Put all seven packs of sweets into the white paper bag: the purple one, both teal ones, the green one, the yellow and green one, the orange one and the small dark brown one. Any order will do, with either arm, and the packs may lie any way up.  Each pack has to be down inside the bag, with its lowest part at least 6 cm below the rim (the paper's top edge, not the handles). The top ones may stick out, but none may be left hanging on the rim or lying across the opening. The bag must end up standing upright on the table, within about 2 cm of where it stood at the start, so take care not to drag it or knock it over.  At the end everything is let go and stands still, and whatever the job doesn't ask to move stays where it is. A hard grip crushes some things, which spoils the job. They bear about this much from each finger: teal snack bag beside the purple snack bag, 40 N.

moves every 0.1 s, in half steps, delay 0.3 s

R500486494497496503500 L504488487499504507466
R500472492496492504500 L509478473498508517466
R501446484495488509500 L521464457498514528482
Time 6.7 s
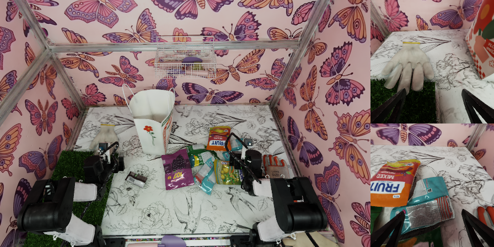C551 R569711374508550586600494494094 L413710372501543590600502497094

R498426482495484512500 L533458446499520537500
R495418476492478514500 L547470440494526541500
R490424466485474516500 L554486436492526544500
R486456468483478512500 L539504449489520536500
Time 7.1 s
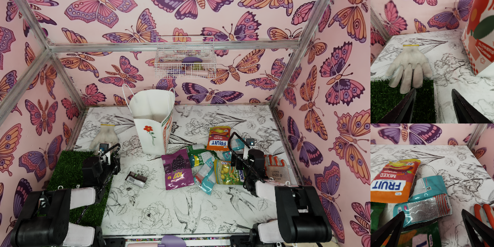C551 R570705372504552586600498497094 L417704367503541591599511491061

R481460458479476513500 L542514452489518536500
R480458451478476515500 L546514453490518537500
R487452458485480513500 L542508457491516533500
R486436457488478513500 L544502459496518534500
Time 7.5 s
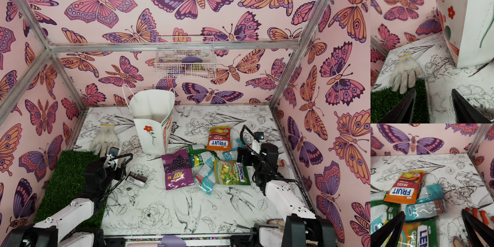C551 R570693367492556583600506506094 L427699358510543590592529476061

R483438448485474516500 L545502457497518535500
R484446452485476513500 L541502462498516531500
R481438447486476515500 L547498462501518531500
R474438440485474516500 L545498463501516534500
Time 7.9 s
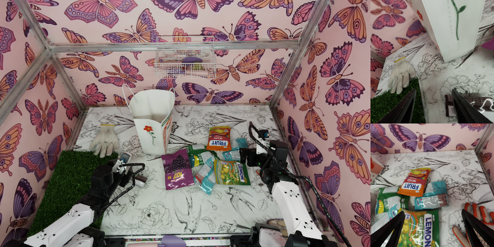C551 R571685363484559579599512511094 L437699353515546588584541465061

R480442443485478516500 L541496467501514531500
R477436440486476517500 L544490467504516531500
R474436434485474519500 L548480469508516529500
R472442439486476517500 L546472477511514526500
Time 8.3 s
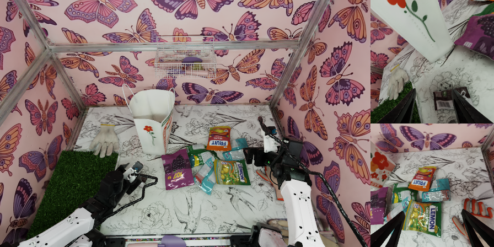C551 R571673356474562574597519518094 L448701344521550584569553451061

R469440436485476519500 L552472477511516526500
R466444433484476520500 L553478475511516529500
R471452440487478520500 L545482479511512526500
R468450440487478520500 L552484477512514528500
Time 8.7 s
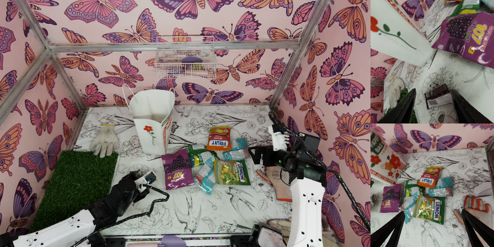C551 R570663349466563570594525523094 L458700338526551582554563444061

R465450440487478523500 L553484478512514531500
R468456449488482522500 L545482484514510526500
R467458450491484522500 L552486483515514528500
R464462450491484522500 L555494482517514532500
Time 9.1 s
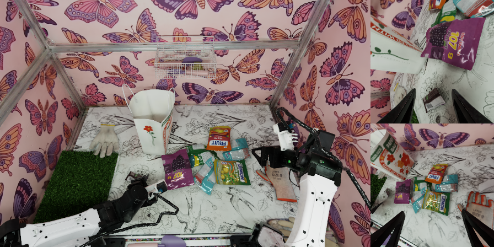C551 R570654343458564564591532527094 L469701332529553580535572440061

R469468463494486519500 L542494490514510526500
R474478473495488514500 L545496493517510526500
R475490480496490513500 L540496499518508525500
R480492487498494511500 L540498501518508525500
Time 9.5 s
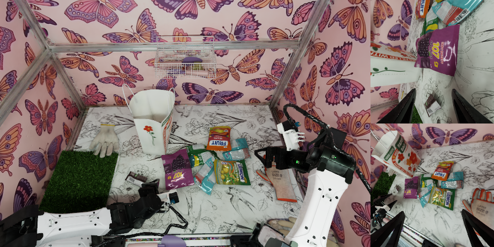C551 R568649338453564560588537530094 L477704327530555578516578440061

R483490489500494511500 L537500504518508522500
R484490491502496510500 L530496512516504518500
R487490493500496508500 L527496512516504515500
R491492497 L526494510515502514500
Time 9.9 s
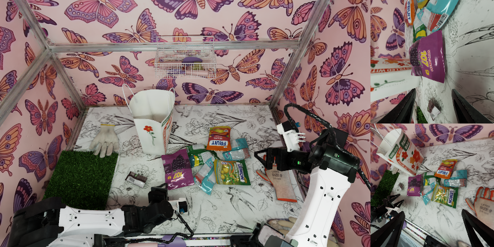C551 R567649337450564559587539531094 L482707325527555579501582442061

R496494499 L520488511513502507500
L516488512512500505500
L513490512512500505500
L512496514512498508500
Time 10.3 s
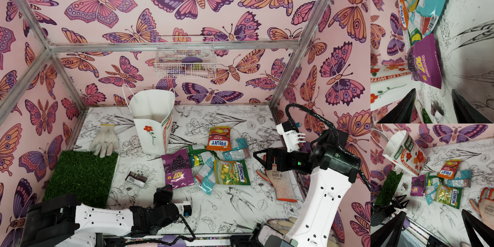C551 R565648336447562558585542533094 L484710326525555580491583446061

L515498514512498511500
L513492512510498507500
L512486511509498503500
L509482508508498500500
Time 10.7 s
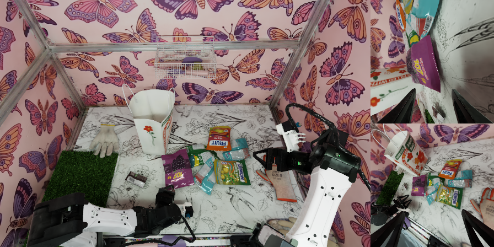C551 R565648336447562558584542533094 L485712326523554581486584448061

L507484510507496498500
L506484508507496498500
L506484508507496498500
L504486507507498498500
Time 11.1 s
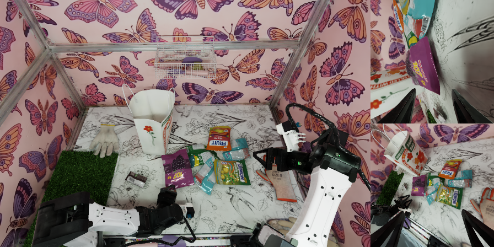C551 R565648336447562558584542533094 L486712327523554581484584449061

L504492504
hold
hold
hold
